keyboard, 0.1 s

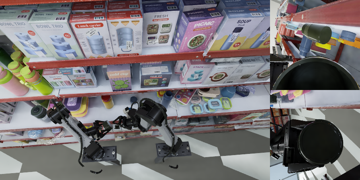R -139 1021 309, -87 49 4, 49 87 -2, 92. L -231 1072 307, 86 30 41, -49 31 81, 80. Camera 1181, -2 87 50, 100 2 0

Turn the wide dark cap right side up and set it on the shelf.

R> f1 s1 L> f2 s1 k1 q1 l1 x18
